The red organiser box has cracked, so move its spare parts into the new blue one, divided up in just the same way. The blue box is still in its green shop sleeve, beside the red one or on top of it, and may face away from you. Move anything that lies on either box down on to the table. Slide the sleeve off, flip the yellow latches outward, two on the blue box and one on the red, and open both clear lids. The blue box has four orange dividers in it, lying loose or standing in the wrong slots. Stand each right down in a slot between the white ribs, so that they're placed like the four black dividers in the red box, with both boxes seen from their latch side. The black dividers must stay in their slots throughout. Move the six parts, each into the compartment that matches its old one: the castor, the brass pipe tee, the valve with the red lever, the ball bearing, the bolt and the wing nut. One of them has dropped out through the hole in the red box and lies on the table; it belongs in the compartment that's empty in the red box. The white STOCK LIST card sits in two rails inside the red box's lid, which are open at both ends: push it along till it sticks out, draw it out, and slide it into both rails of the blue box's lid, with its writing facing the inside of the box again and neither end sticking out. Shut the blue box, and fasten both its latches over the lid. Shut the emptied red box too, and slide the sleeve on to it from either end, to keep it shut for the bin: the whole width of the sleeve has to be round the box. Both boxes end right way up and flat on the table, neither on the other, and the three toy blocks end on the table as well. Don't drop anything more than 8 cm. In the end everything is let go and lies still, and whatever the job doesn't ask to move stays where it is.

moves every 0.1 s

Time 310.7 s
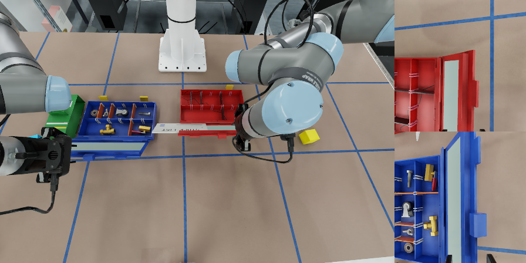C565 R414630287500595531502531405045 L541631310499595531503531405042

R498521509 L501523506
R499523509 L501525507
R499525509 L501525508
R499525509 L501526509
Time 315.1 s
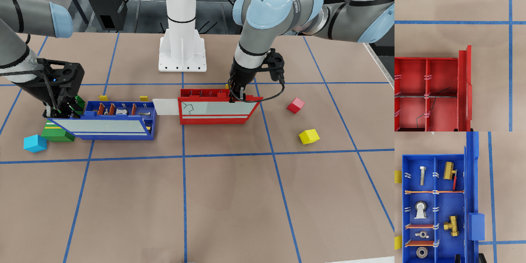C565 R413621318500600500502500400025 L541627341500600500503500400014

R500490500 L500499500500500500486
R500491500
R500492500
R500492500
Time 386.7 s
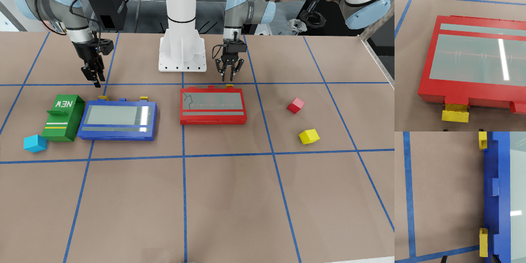C565 R401657378500594466501466406055 L549665398503587451400498492040

L509500510499506497500
L504500506500503499500
L501500503
L500500502
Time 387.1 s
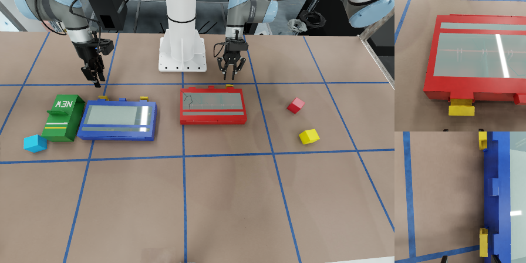C565 R401657378500594466501466406055 L551665400502587450400500496040

hold
hold
hold
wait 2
R500502494 L501501495499500500513
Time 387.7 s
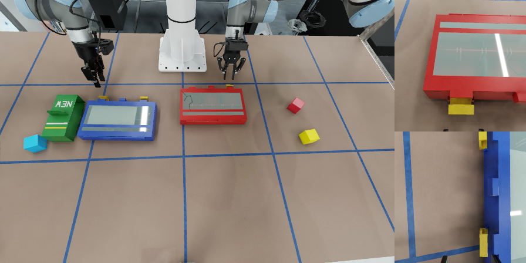C565 R401657378500594466501466406055 L551665400502587450400500496040

R500503488 L502502491498500500513
R500505483 L503504486497500500513
R500506479 L504505482496500499513
R500506480 L504505483496500499506
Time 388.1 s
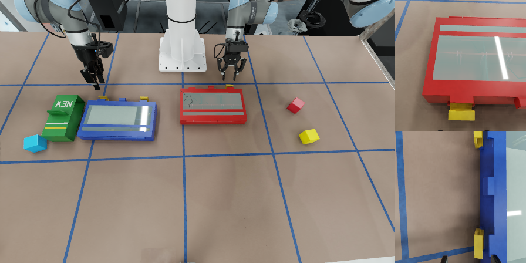C565 R400658375500594466501466406055 L551666398502586449400500496053

R500505480 L503509484
R500505481 L502513485
R501505481 L501517485
R501505481 L501519486
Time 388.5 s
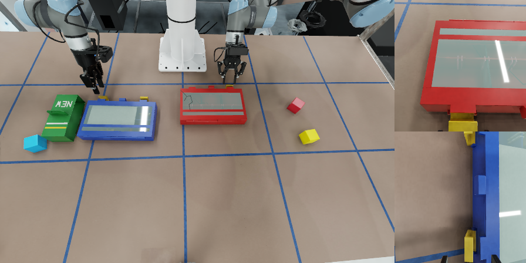C565 R400660370500594466501466406055 L551668394502585447400500496053

R501505481 L501521486
R501505481 L501521486
R500510486 L501517489
R500515490 L501512492
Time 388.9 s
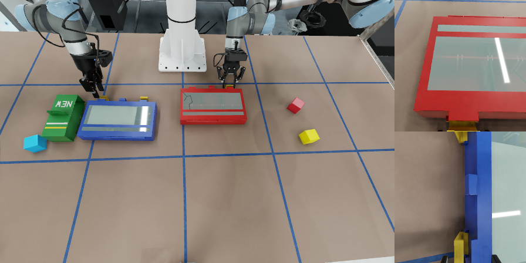C565 R400661366500594466501466406055 L551673391502585447400500496053

R500519494 L501507495
R501522497 L501504497
R501517494 L501502498
R501511490
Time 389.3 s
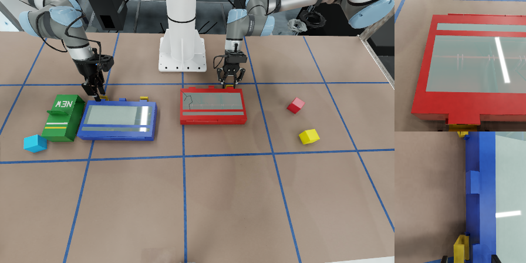C565 R400665365500594466501466406055 L552674391502585447400500496053

R501506487 L501499499500500500460
R501501484 L500498500500500500460
R500499485 L500498500500500500460
R500499487 L500498501
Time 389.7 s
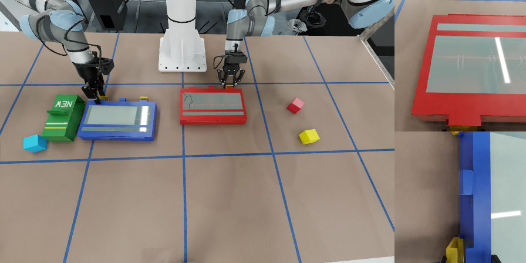C565 R401666361500594466501466406055 L552674390502585447400500496040

R500498488 L500498501500500500460
R500499490 L500498501500500500464
R501498490 L500498501500500500464
R501499491 L500498501500500500464
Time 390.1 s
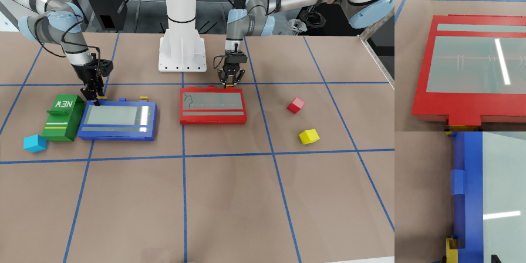C565 R401666359500594466501466406056 L552674390502585447400500496037

R500499491
R500499491
R500499493
R500499495
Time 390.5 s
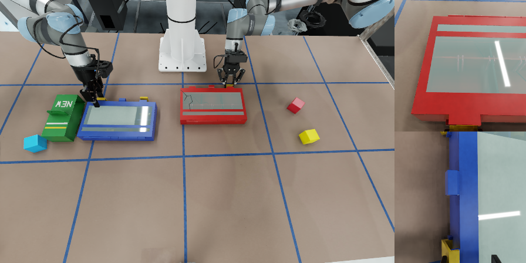C565 R401666357500594466501466406056 L552674391502585447400500496037

R500499497
hold
R500498502
R500497505
R500497508
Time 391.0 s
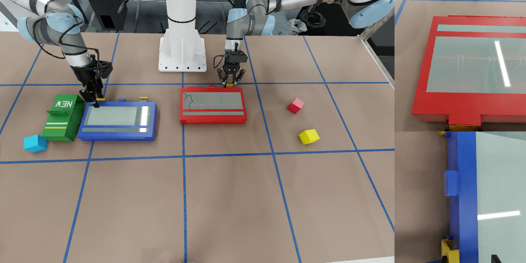C565 R401665357500594466501466406056 L552674391502585447400500496037

R500496510
R499497510
R499496508
R499494506
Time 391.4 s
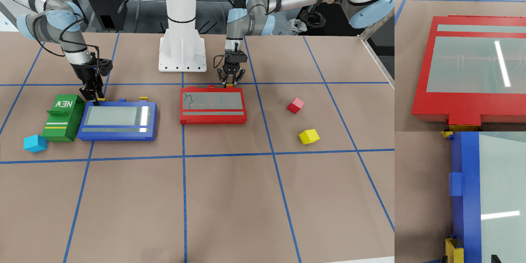C565 R401664359500594466501466406056 L552674391502585447400500496037

R500493504
R500493504
R500493503
R499494503
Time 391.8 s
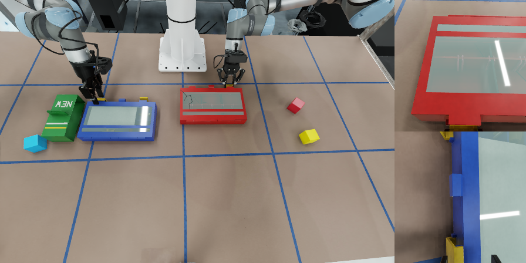C565 R401663359500594466501466406056 L552674391502585447400500496037

R499494503
R499495503
R499495502
R499496502
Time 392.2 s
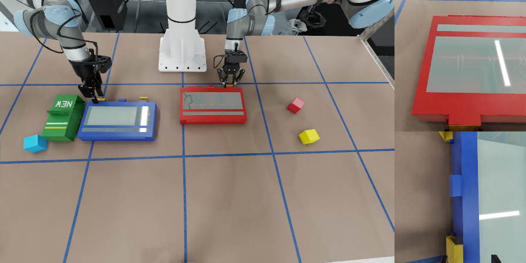C565 R401661359500594466501466406056 L552674391502585447400500496037

R499496502
R499496502
R499496502
R499495502
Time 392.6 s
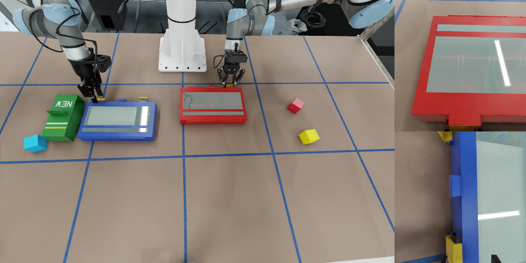C565 R401660359500594466501466406056 L552674391502585447400500496037

R499495502
R499495502
R499496502
R499496502
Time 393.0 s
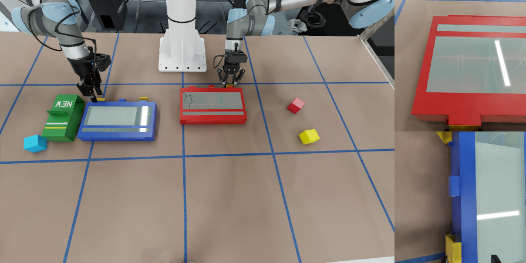C565 R401659360500594466501466406056 L552674391502585447400500496037

R499497502
R499498502
R499499502
R499500502
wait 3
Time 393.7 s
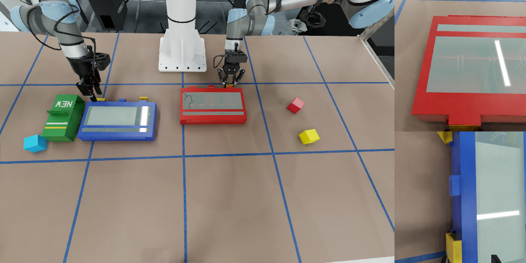C565 R400659360500594466501466406056 L552674390502585447400500496037

hold
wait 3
R511501499
R537505499
R573508501
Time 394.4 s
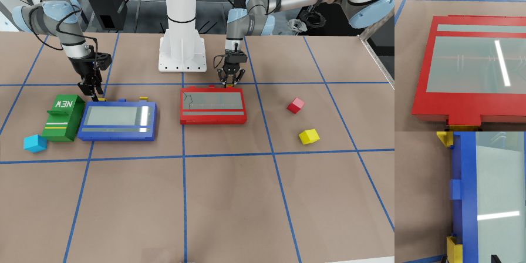C565 R404659360500594466501466406056 L552674390502585447400500496037

R608509505
R632504510500499500500
R608501510
R604494513
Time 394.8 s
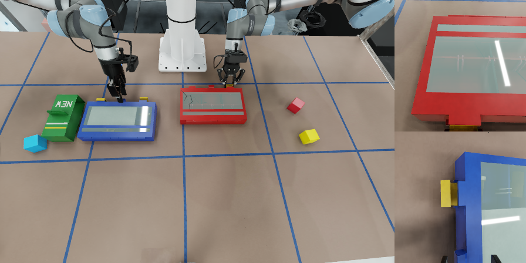C565 R430661362500594466501466406056 L552674390502585447400500496037

R582492512
R558493509
R537495506
R520498504
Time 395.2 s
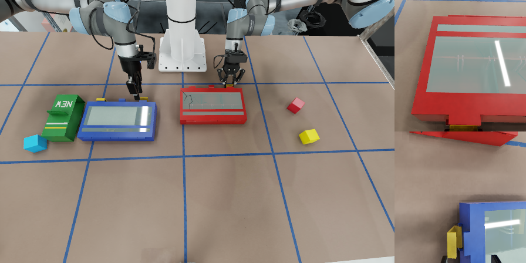C565 R446659364501594466502466406056 L552674390502585447400500496037

R510499502
R504500501
hold
R497501499
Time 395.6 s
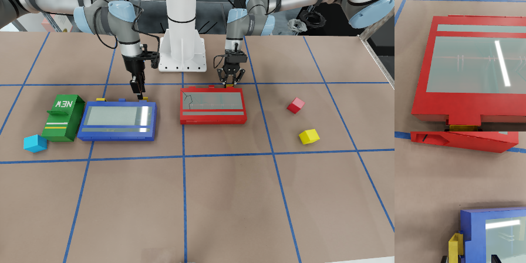C565 R449659365500594466502466406056 L552674390502585447400500496037

R496501499
R496501499
R496501499
R497500499
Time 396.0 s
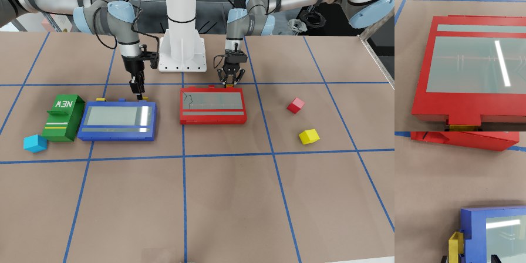C565 R448659365500594466502466406056 L552674390502585447400500496037

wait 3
R502499500
R502499500
hold
hold
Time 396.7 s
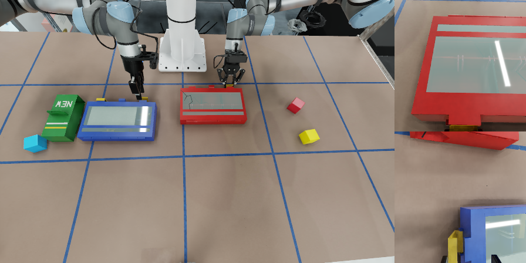C565 R447659364500594466502466406056 L552674390502585447400500496037

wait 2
R500505501 L500499500
R501509502 L500497500
R501515502 L500496500503500500490
R501521502 L500496499505500500490
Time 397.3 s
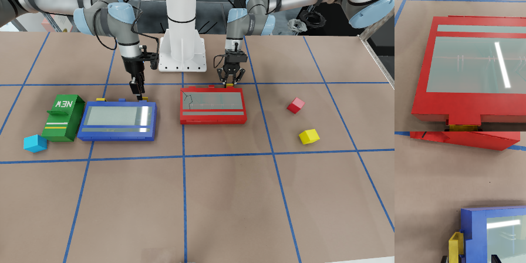C565 R448660364500594466502466406056 L552673391502585447400500496037

R500524501 L500497499507500501490
R500525501 L500497499509500501490
R500519496 L500497499512500501490
R500513492 L499497499514500501490
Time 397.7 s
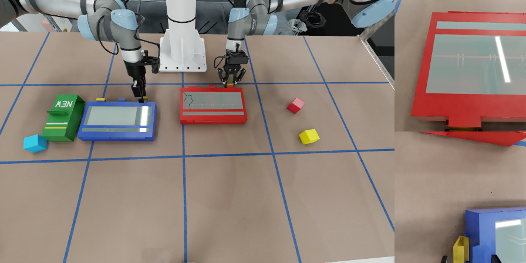C565 R448665364500594466502466406056 L552673390502589454400500496037

R500507488 L499497499516500501490
R500502485 L499496499518500501490
R499500485 L499496498519500501490
R499499487 L499496498519500501490
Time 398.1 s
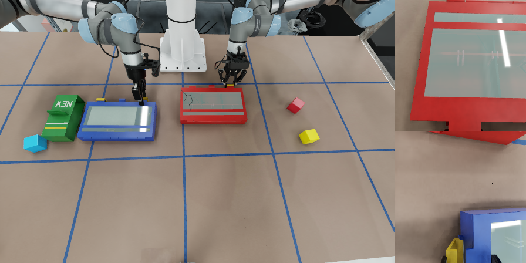C565 R448666361501594466502466406056 L552672390501594467400500496037

R499499489 L499496498519500501490
R499500490 L499496498519500501490
R499500491 L499496498520500501490
R499500491 L499497498520500501490
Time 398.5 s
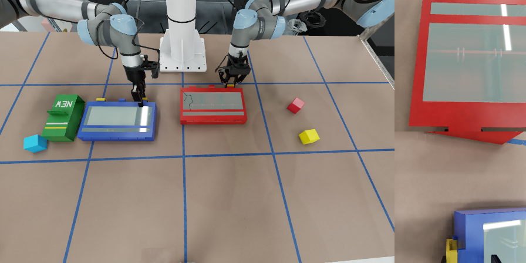C565 R448666359501594466502466406056 L552671390501598483400500496037

R499500492 L499498497520500501490
R499499492 L499500497520500501490
R499500494 L500500498515500500490
R499500495 L500500498510500500490
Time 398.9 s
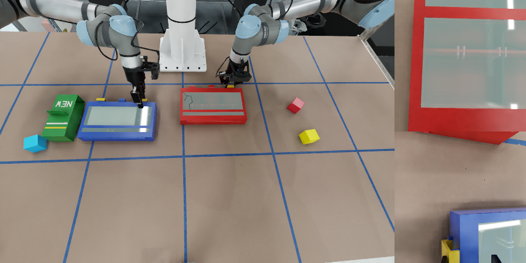C565 R448665358501594466502466406056 L552671390500600498400500496037

R499501497 L500500499506500500490
R499501497
R499500501
R499498504
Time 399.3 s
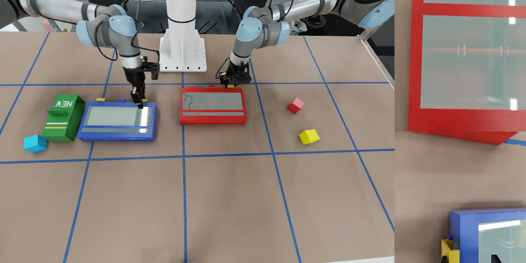C565 R448665357501594466502466406056 L552671389500600502400500496037

R499497507
R499496509
R498497509
R498496507
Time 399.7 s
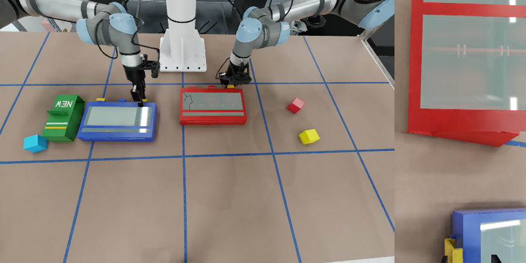C565 R448664359501594466502466406056 L552671389500600502400500496037

R498495505
R499495503
R499494502
R499494502
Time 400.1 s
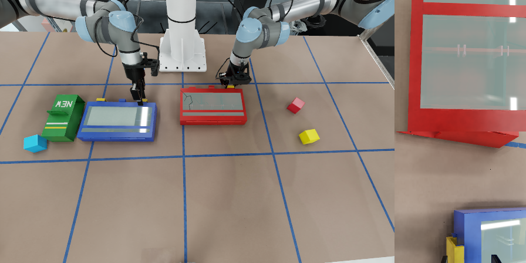C565 R448663359501594466502466406056 L552671389500600502400500496037

R499495502
R499495502
R499496501
R499496501
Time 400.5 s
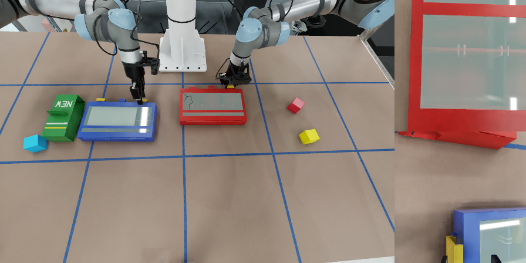C565 R448661360501594466502466406056 L552671389500600502400500496037

R498496501
R498496501
R498496501
R498497501
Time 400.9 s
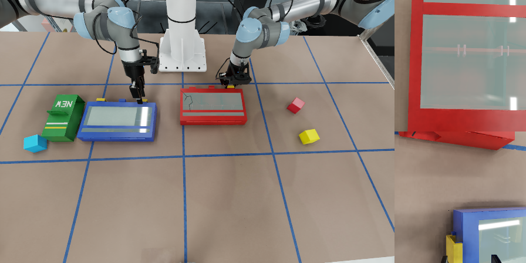C565 R448660360501594466502466406056 L552671389500600502400500496037

R499497501
R499497501
R499497501
R499496501
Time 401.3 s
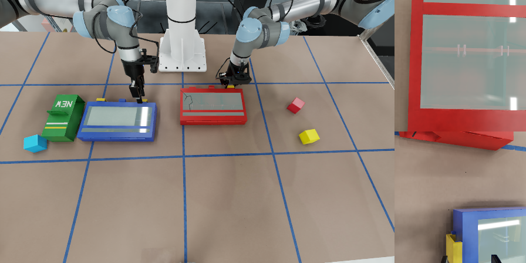C565 R448659360501594466502466406056 L552671389500600502400500496037

R499497501
R499498501
hold
hold
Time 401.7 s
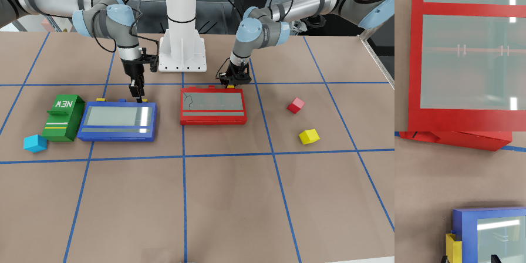C565 R448659360500594466502466406056 L552671389500600502400500496037

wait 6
R493501495501499501500
R473503484503499503500
R443505468506499506500
R407505452510499508500
R373502442514499509500
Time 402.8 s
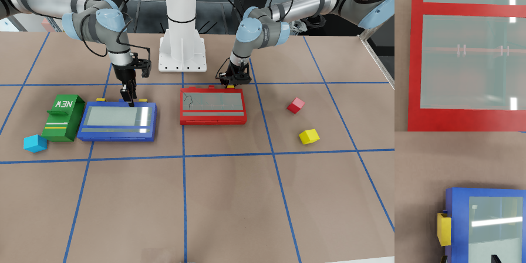C565 R436660354497595470504470405056 L552671389500600502400500496037

R392500453512499507500
R374493455514500506500
R362485462516501503500
R389486472513501501500
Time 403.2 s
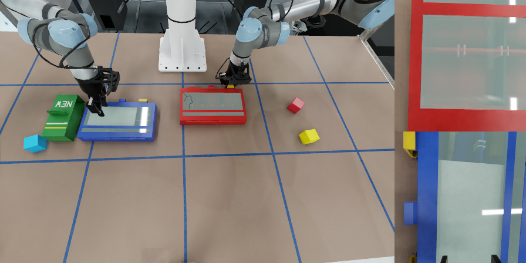C565 R407659342491598481506482402056 L552671389500600502400500496037

R378480478515502498500
R379475487515502495500
R380471495514502493500
R391470501512502491500
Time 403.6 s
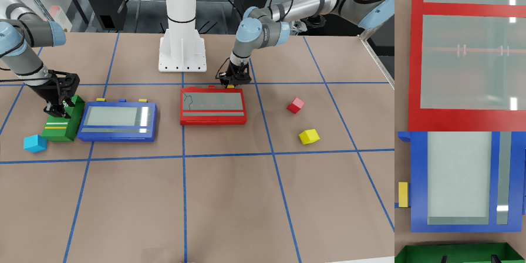C565 R378653338494600494504494400056 L552671389500600502400500496037

R416474505509502492500
R445482505506501494500
R468489504504501496500
R483494502
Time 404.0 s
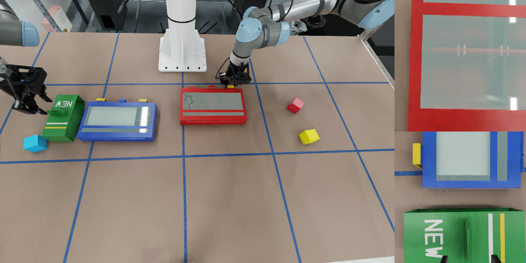C565 R362648339499600500503500400056 L552671389500600502400500496037

R492497501
R496499500
R497500500
hold
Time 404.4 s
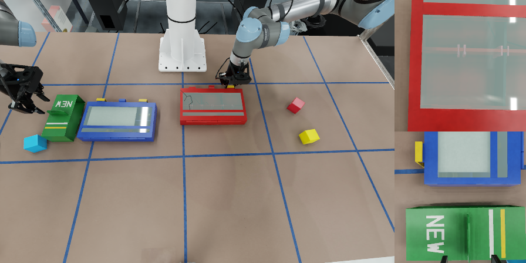C565 R361648339500600501502501400056 L552671389500600502400500496037

hold
hold
hold
hold
hold
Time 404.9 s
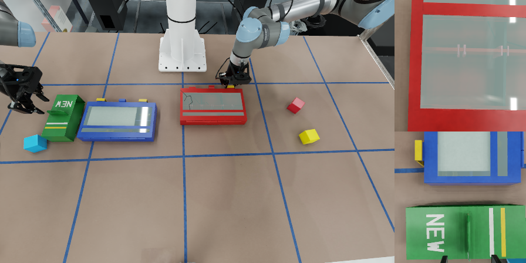C565 R360648339500600501502501400056 L552671389500600502400500496037

R505504499499500500473
R509509499499499500473
R513513499500499500473
R516516499
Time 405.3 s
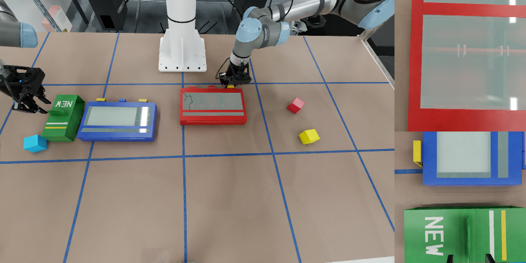C565 R361650339500600500502500400035 L552671389500600502400500496037

R513513499500499500486
R510516499
R506518499
R504520499
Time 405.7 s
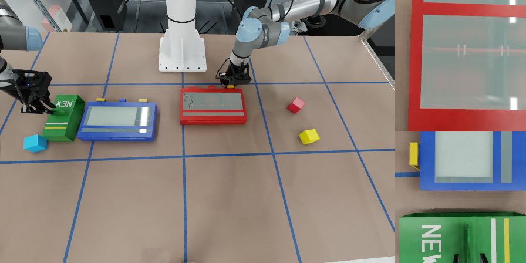C565 R364653339500600500503500400028 L552671389500600502400500496037

R503521500
R502521500
R502519500
R501514500
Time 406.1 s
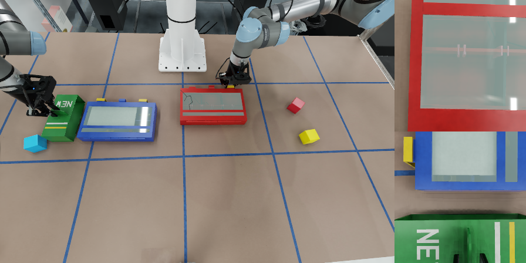C565 R364658339500600500503500400028 L552671389500600502400500496037

R501510500
R501505500
R502503500
R502501500
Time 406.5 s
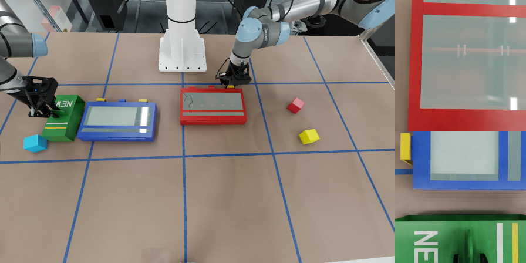C565 R364660339500600500503500400028 L552671389500600502400500496037

R502500500500500500472
R501498500500500500472
R501498499500500500472
R500498500
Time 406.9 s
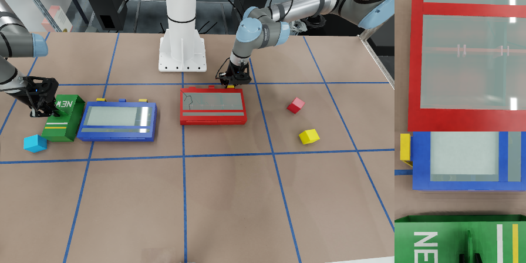C565 R364660339500600500503500400010 L552671389500600502400500496037

R501492500500500500485
R501486500
R500481500
R500477500
